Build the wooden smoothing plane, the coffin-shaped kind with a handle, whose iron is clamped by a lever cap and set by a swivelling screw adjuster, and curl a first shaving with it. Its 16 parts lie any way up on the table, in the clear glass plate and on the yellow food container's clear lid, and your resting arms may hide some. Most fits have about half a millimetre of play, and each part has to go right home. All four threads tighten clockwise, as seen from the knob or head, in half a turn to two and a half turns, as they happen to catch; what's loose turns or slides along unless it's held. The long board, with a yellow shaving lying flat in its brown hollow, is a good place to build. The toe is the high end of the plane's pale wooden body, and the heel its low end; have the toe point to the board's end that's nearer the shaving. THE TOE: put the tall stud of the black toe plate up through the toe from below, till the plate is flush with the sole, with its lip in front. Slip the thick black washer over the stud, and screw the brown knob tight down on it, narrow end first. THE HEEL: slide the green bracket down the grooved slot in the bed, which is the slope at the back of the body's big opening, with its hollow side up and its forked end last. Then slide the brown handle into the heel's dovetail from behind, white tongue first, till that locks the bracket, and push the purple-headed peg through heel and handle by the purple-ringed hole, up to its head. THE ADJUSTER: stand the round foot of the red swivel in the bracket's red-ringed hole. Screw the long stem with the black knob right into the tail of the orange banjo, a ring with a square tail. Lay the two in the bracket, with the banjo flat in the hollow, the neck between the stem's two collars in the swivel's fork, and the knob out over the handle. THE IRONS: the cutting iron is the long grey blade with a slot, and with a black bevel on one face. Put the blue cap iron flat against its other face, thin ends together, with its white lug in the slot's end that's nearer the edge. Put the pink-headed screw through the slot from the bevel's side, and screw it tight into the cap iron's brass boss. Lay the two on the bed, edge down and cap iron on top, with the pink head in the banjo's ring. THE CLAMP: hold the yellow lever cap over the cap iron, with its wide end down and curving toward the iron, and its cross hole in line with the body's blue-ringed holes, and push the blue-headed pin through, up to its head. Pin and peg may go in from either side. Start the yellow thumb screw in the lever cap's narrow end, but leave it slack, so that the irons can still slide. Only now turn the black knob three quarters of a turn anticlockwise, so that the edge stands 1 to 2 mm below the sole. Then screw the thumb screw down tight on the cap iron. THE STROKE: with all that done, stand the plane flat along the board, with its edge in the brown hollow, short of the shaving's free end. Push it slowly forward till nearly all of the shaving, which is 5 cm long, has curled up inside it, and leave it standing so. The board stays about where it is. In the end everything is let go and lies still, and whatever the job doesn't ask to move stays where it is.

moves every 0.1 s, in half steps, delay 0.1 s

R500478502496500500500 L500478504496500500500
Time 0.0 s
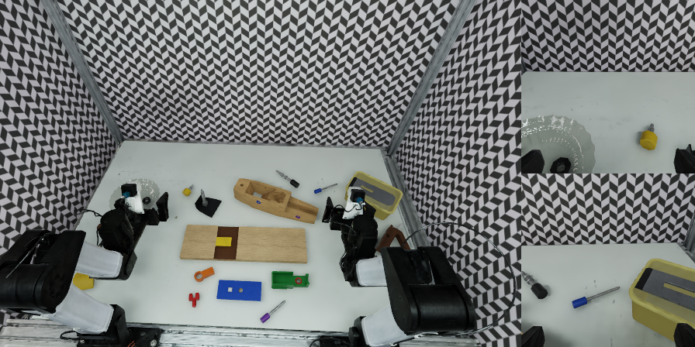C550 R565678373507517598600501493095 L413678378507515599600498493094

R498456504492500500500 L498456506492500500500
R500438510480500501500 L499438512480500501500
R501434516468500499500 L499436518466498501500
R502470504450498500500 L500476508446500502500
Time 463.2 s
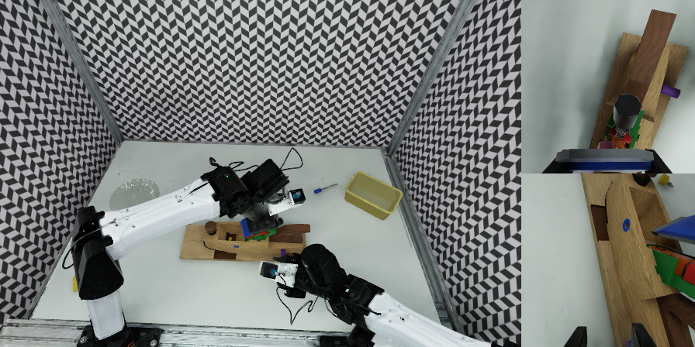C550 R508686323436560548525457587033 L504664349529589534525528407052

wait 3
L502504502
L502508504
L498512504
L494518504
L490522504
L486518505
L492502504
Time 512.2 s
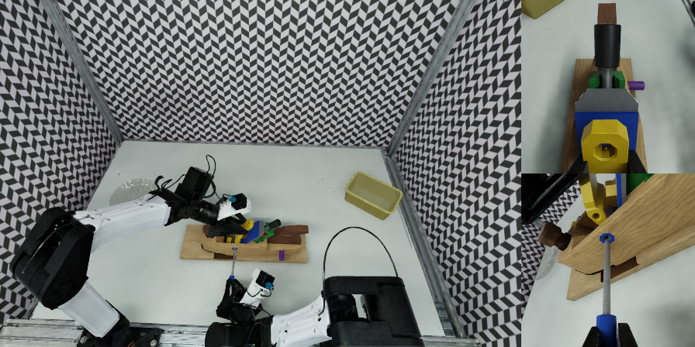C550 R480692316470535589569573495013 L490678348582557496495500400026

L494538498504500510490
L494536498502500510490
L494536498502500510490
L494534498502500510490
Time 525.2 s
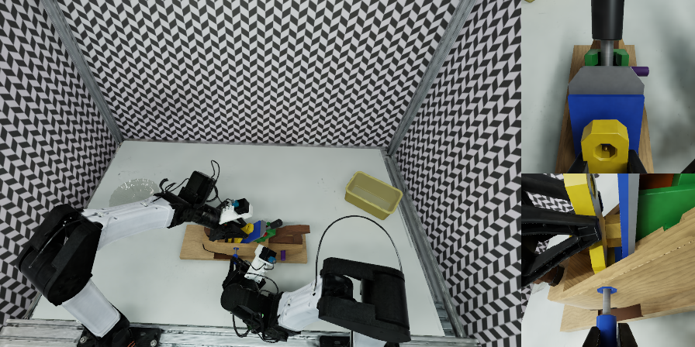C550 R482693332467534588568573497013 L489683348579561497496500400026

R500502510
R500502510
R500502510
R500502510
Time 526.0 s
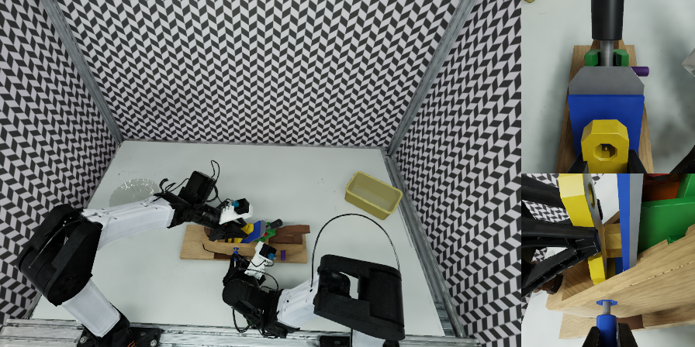C550 R482693334467533588568573498013 L489683348579561497496500400026

R501502514 L500500496
R501500512 L500500494
R501500514 L500500494
R501500516 L500502492
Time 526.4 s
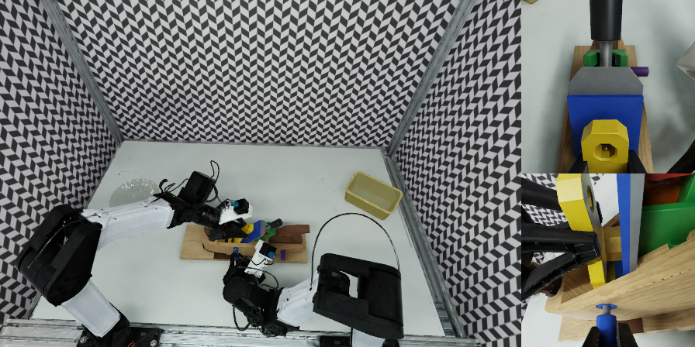C550 R482693335467534588568573498013 L489683348579561498496501400026

R501500518 L502502492
R501500518 L502502490
R503500518 L501502488
R503500518 L501500488
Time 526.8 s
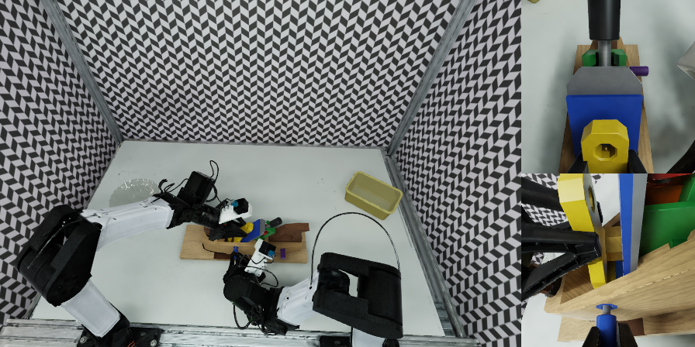C550 R481693335466534588569573499013 L489683349579561499497502400026

R503500516 L503500486
R503500514 L503500486
R503500514 L503502486
R503500514 L503500486
R503500514 L503500484
R503500514 L503500486
R503500514 L503500486
R507496514502506502490 L501506476490504500490
R509492514502506502490 L499510470484504503490
R509490514504508502490 L499512466480504503490
R511488512504508502490 L496514462476504503490
R513488515505508512490 L496514462476504503490
R513488517505508522490 L496514462476504503490
R513488519505510512490 L496514462476504503490
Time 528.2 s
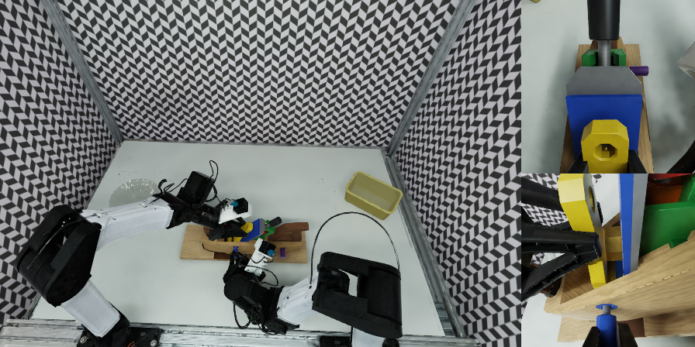C550 R481693336465533588567574499013 L489683349579561499498502400026

R513486521504510498490 L496514462476504503490
R513486523503510484490 L496514462476504503490
R511486526503510474490 L496514462476504503490
R513488525503510488490 L498514460476504503490
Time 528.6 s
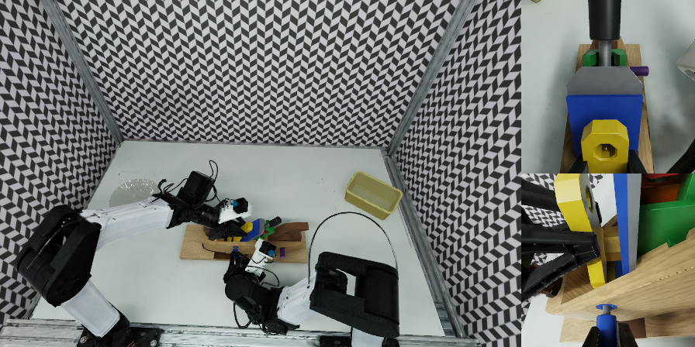C550 R481693336466534588570572499013 L488683349579561500498502400026

R515488525504508506490 L500514460476506503490
R515488523504508510490 L500514458476506503490
R515488523504508510490 L500514458476506503490
R515488521504510508490 L500514458476506503490
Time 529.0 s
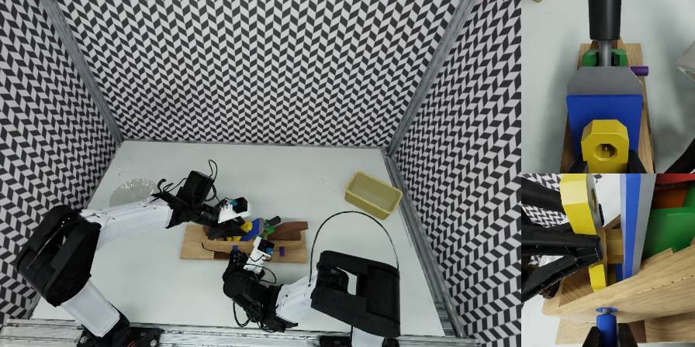C550 R481693337466534588570572499013 L488683349579561500498502400026

R515488517504510506490 L500514458476506503490
R515488515504510506490 L500514458476506503490
R515488515504510504490 L500514458476506503490
R515488515504510504490 L500514458476506503490
R515488513504508504490 L500514458476506503490
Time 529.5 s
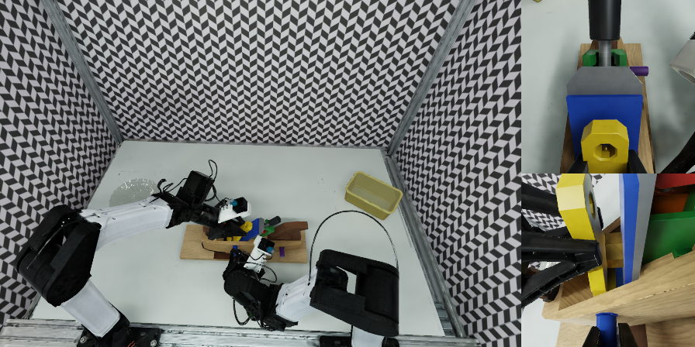C550 R481693338466534588569572499013 L488683349579561500498502400026

R515488513504510504490 L500514458476506503490
R515490511504508504490 L500514458476506503490
R512490509504508504490 L501512466480504503490
R510492508502506504490 L499512474484504503490
R508492506502506502490 L499510480488502503490
R508492506502506502490 L499510482488502503490
R506492504502504502490 L499508488492502502490
R504494502 L500506492494500500490
R502494502502502502490 L498504498498500500490
R502496500 L498504502
R502494500 L500504502
R502494500
R502494500502502502517 L500504500498500500517
R502496500502502502517 L500504500498500500517
R502496500502502502514 L500504500498500500515
R494502492 L494516508500496506500
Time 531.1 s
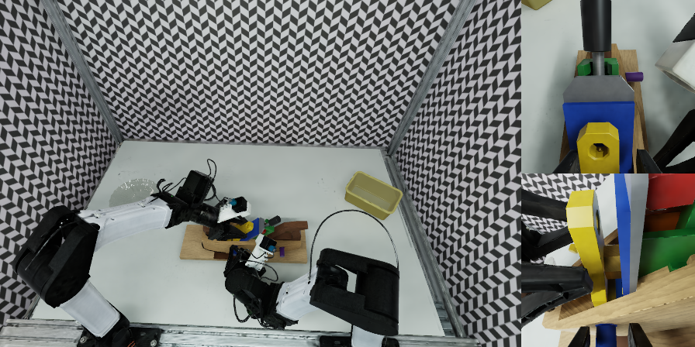C550 R482692339468532589568573498029 L489680348582558498496502400041

R494502490 L492522510500494510500
R494502492 L492522510500494510500
R496502494 L492522510500494508500
R496502494 L492520508498494508500
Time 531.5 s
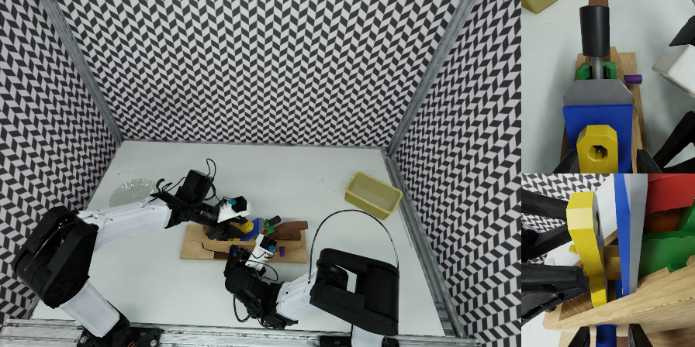C550 R482692339468532589568573498029 L489681349581558499497502400041

R498502496 L494518506498496506500
R498502496 L496516504498498506500
R498504496 L496510502
R498504496 L498504500
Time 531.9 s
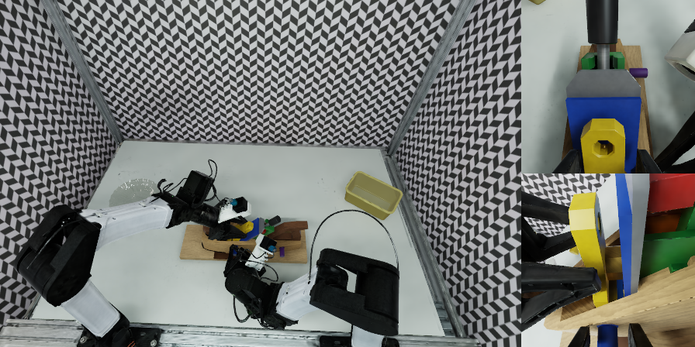C550 R482692339468532589568573498029 L488683350579561500498502400041

R498504496
R500504498
R500504498
R500504498
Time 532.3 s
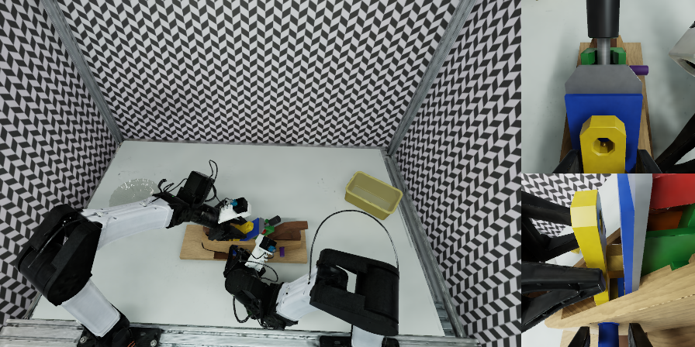C550 R482692339468532589568573499029 L488684349579561499498501400041

R500504498 L502496500
R500504498 L502496500
L502496502
hold
hold
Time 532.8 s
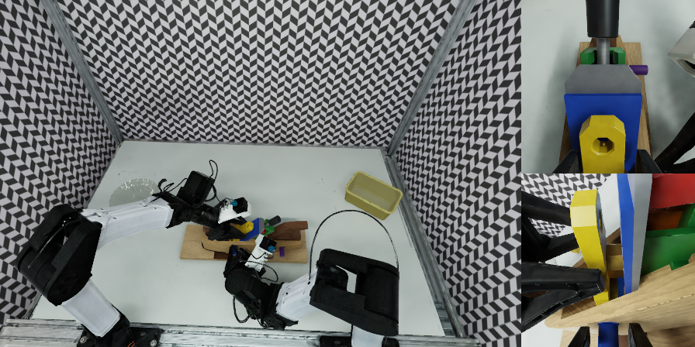C550 R482692339468532589568573499029 L488683349579561499498501400041

hold
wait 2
R504498492 L492494498
R507494484 L486488499
R516484461500500498500 L464470498500500498509
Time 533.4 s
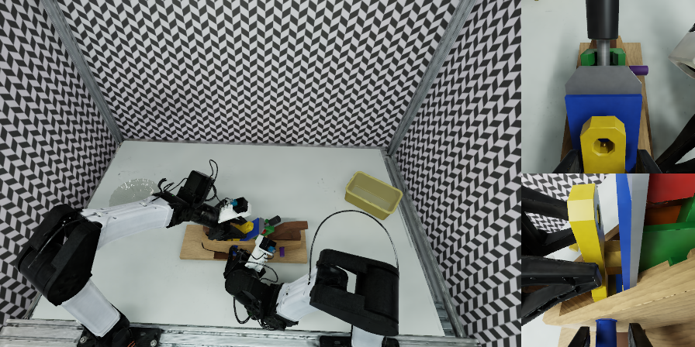C550 R482693337467533588570572499029 L488684349579562499498501400041

R526468445504502498500 L444450498500500498509
R526460453512506491500 L436428511502494496500
R527466473519510483500 L441418521502490496500
R528482493521512477500 L451428520502490496500
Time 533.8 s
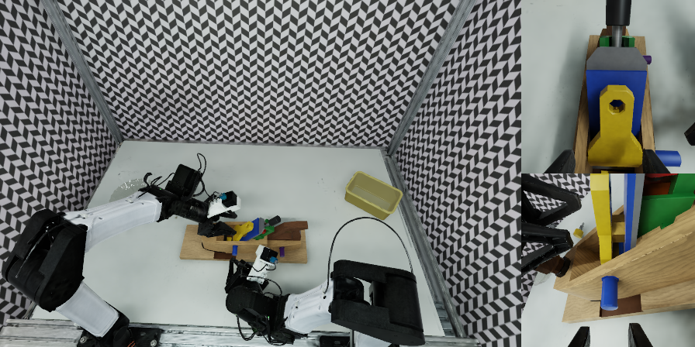C550 R483690328465533588572569503029 L479676353579562504503503400050

R528486499523512471500 L453462530498482498500
R524486499525510467500 L454490542496474500500
R520488499525510467500 L460502544496474500500
R518490501521508471500 L458514554498468498500
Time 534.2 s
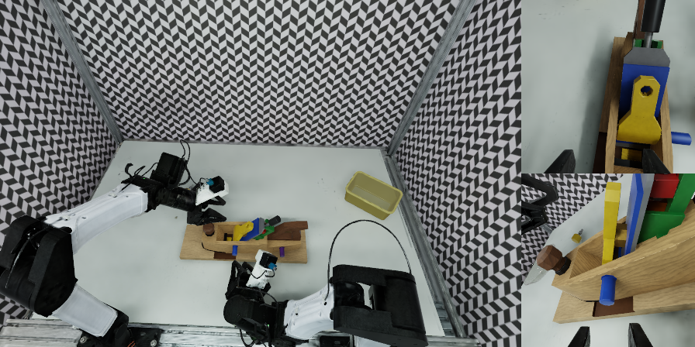C550 R485689326470529591581558508029 L472672360578562512513502401050

R516486505519508477500 L455526564502462498500
R512482505517508483500 L455534562502464500500
R508484506514508489500 L449546560500460500500
R508486506510508494500 L447546562502460498500
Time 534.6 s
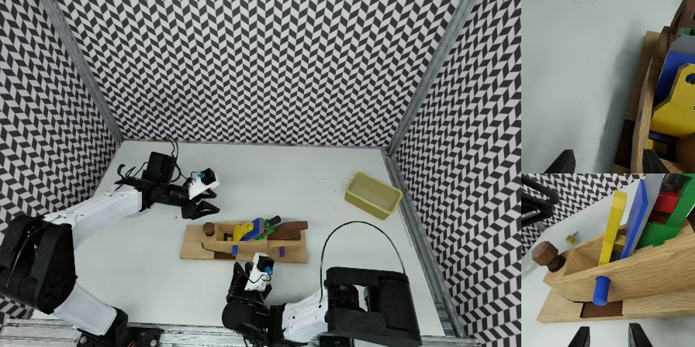C550 R487689326474526593587548511029 L465675368575561525529503404050

R506486506506506500500 L448542556502462498500
R504486506506506502500 L445542559504460498500
R504486506506506502500 L441540559506458496500
R502488504504506502500 L444536551504462496500
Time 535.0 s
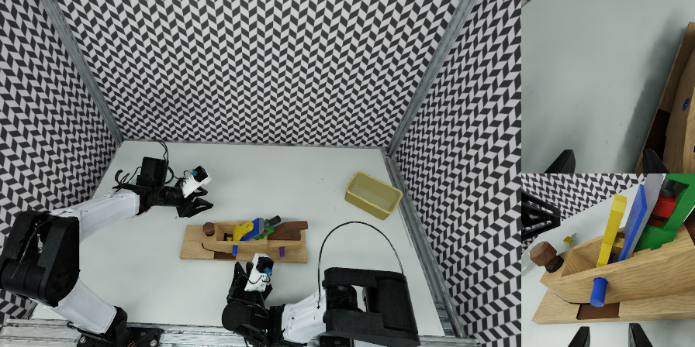C550 R487689327476524594588547511029 L457682376570561538546503411050

R500492504 L438538551506460496500
R498494502 L434536551508458494500
R496494500 L442532541508462494500
R496496500 L436534541508458494500
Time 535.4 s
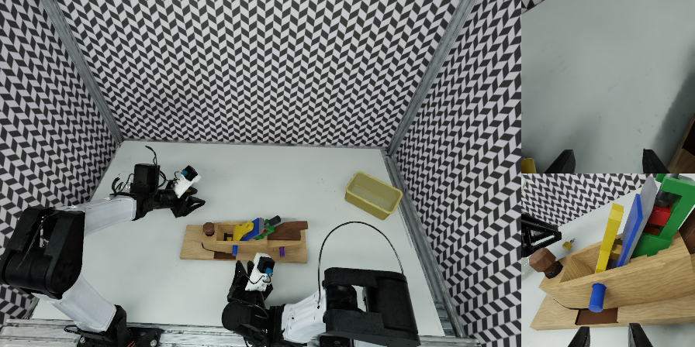C550 R488688327477523595588547510029 L447688382563560550561502421050

R496498500 L434530541510458492500
L440526537510462494500
L441524533510464494500
L447518528510466494500
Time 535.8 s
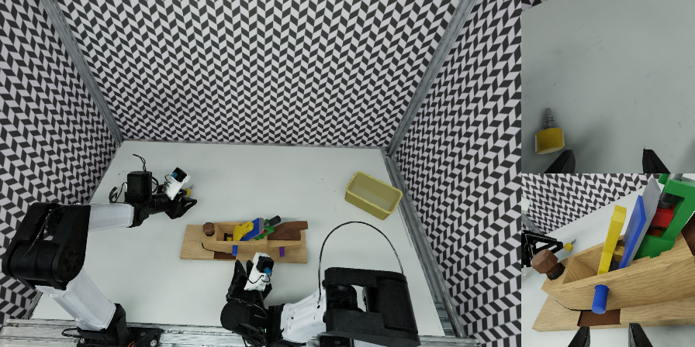C550 R487688327477523595588547510029 L439694386555557561574501433050

L451516524510468494500
L455516522510472494500
L465510518510476494500
L471508515508480496500
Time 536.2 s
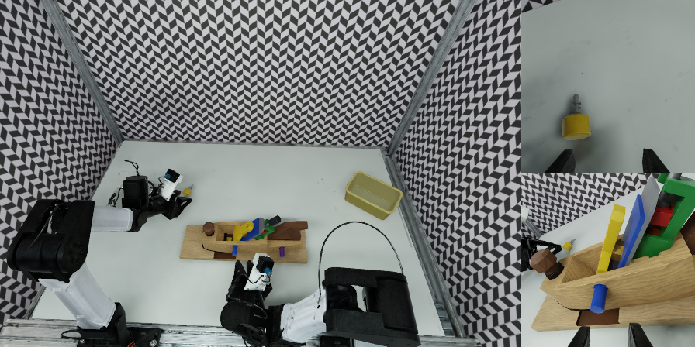C550 R487688327478523595588547509029 L433697389548555568581501442050

L477508513508484496500
L481510513506486496500
L480516511504486498500
L480516509504486498500
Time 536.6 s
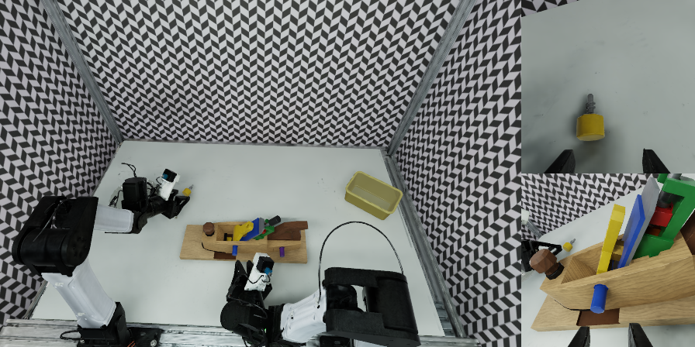C550 R487688327478523595588547509029 L431699391546553571584501445050

L480514509504486498500
L482508507504488498500
L486504503504490498500
L488502501504490498500
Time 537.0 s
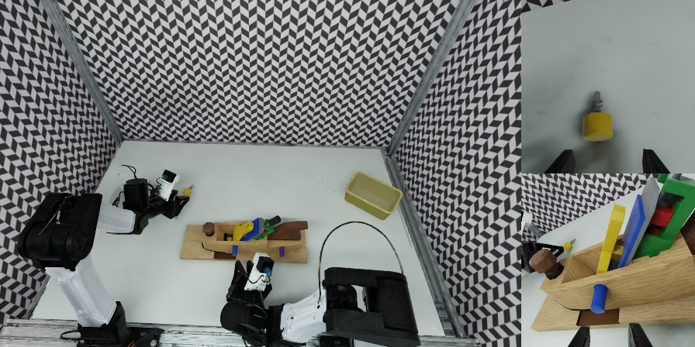C550 R487688327478523595588547509029 L431700392544552573585500448050

L488502499504492498500
L488506497502492500500
L490506496502492500500
L492506496502494500500
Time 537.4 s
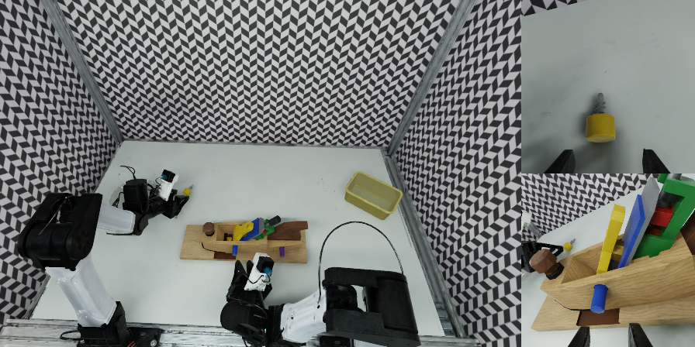C550 R487688327478523595588547509029 L430700392543551574586501449050

L494502500
L496498502
L498496502
hold
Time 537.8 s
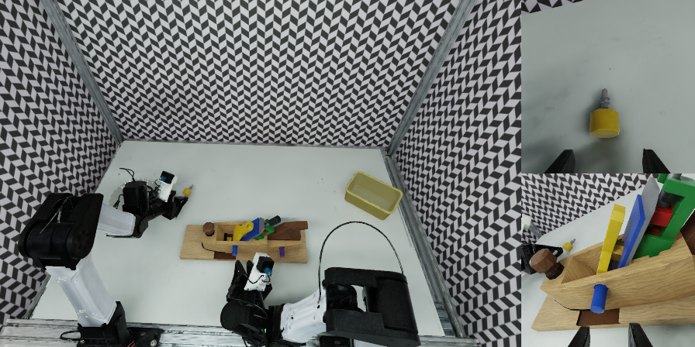C550 R487688327478523595588547509029 L429700392542550576587501451050

hold
hold
L508510510
L515516519498500500500
L515518523
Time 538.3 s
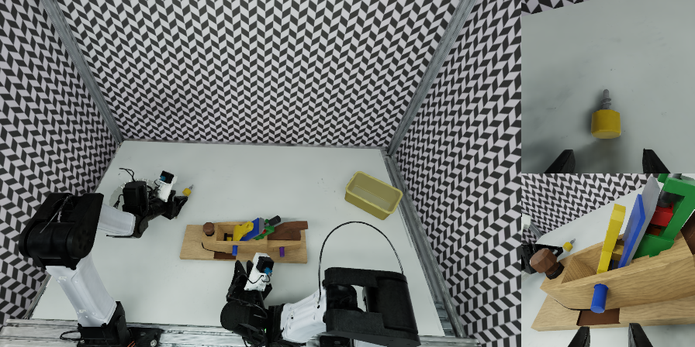C550 R487688327477523595588547509029 L429702393541552575588501452050

L517508531
L519498533
L519496533
L519496529
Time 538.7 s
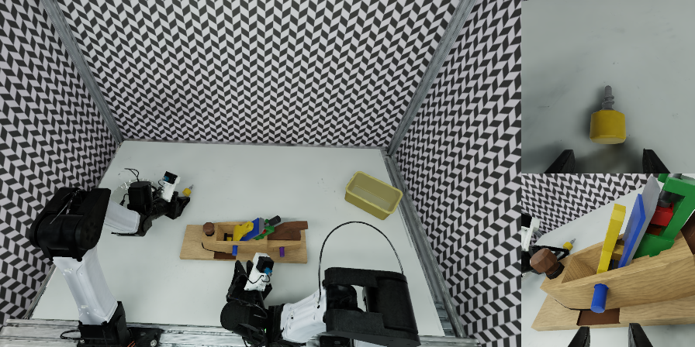C550 R487688327477523595588547509029 L430706395541553575588500452050

L517494525
L517494525
L517496525
L517496525
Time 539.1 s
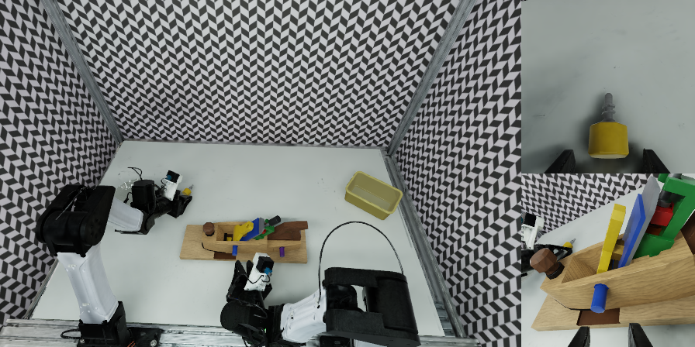C550 R487688327477523595588547509029 L431707398540552575588500452050

L515494519
L513494513
L510494510
L510494510
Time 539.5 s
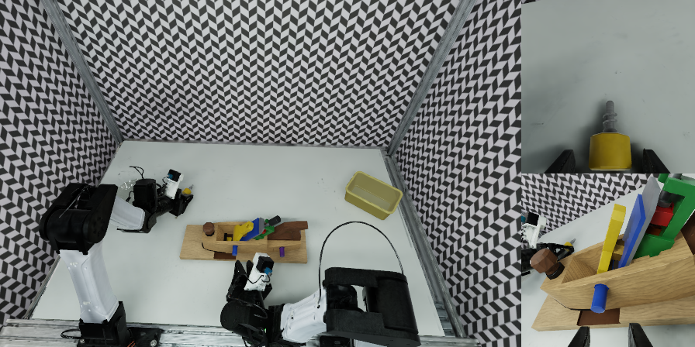C550 R487688327477523595588547509029 L432707399540552575588500452050

L510494510
L510494510
L506496506
hold
hold
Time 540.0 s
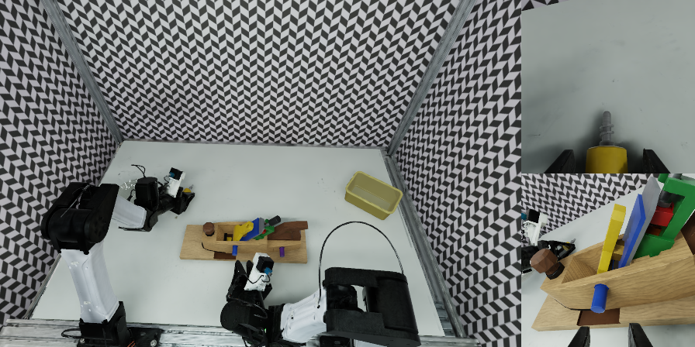C550 R487688327477523595588547509029 L433706400541551576588501452050

L500502498498500500460
L500502498498500500460
L500502498498500500469
L500502498498500500476
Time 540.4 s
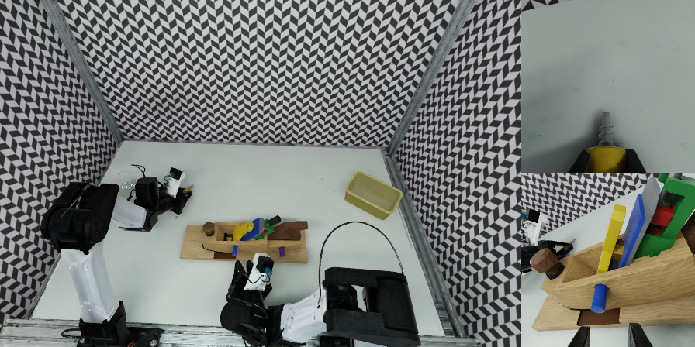C550 R487688327477523595588547509029 L433706400541551576588501452025

L500502500498500500476
L500502500498500500476
hold
hold
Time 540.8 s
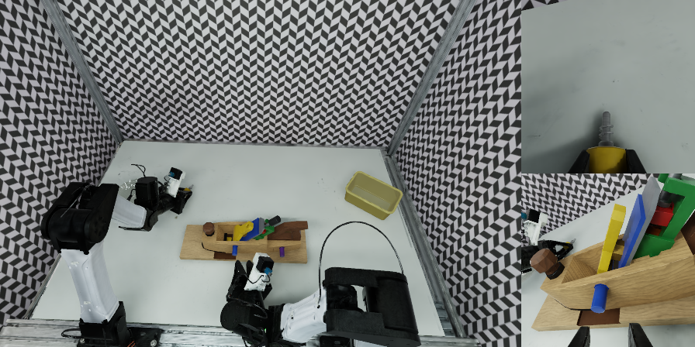C550 R487688327477523595588547509029 L433706400541551575588501452025

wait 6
L500492498
L500484498
L504458498498502502490
L508432498
L538424494496514510490
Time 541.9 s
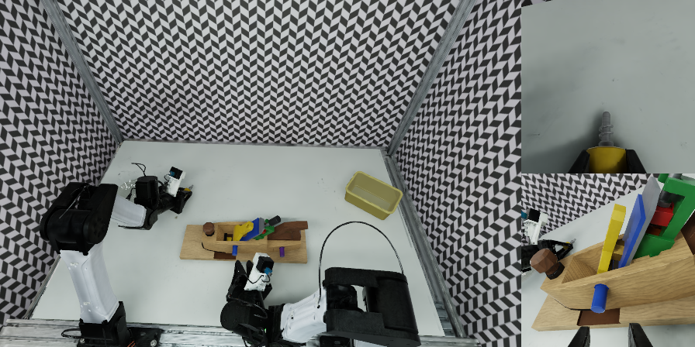C550 R487688327477523595588547509029 L433704400541554573587499452025

L564424495495524518490
L556450494493524516490
L557472477487526521490
L555482466483528525490
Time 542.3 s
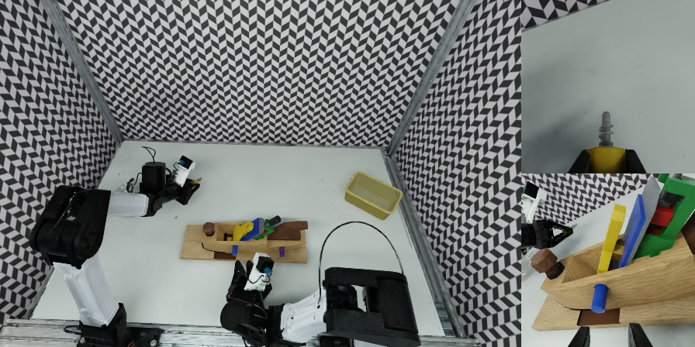C550 R487688327477523595588547509029 L444695400546559566581503442025

L541482472489524521490
L553464468493528520490
L554460462493532522490
L541462468495526518490
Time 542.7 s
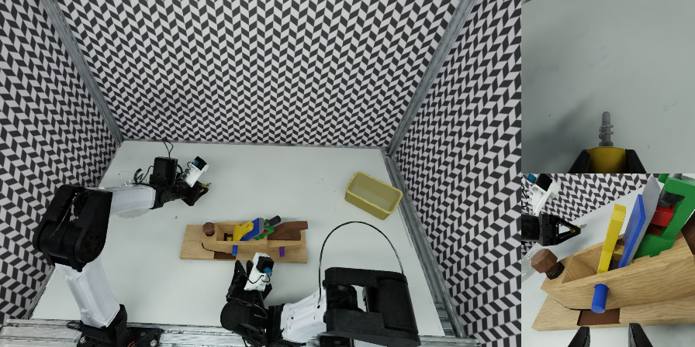C550 R487688327477523595588547509029 L452695396547570554572504431025

L548456460497530518490
L546458450493532520490
L534462460495526518490
L542454452497530518490
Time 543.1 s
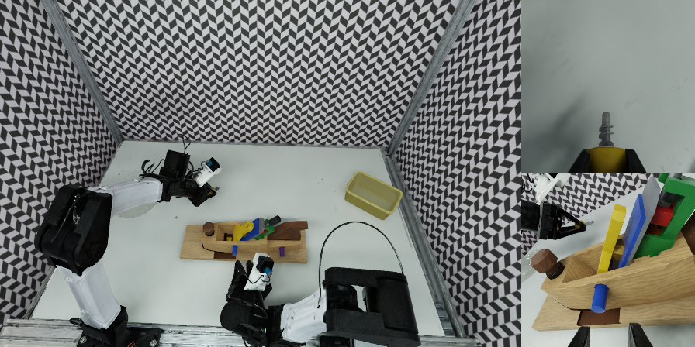C550 R487688327477523595588547509029 L461691390548576543560506420025

L539454442495532518490
L530458451497526516490
L534452444497530516490
L529452437495532518490
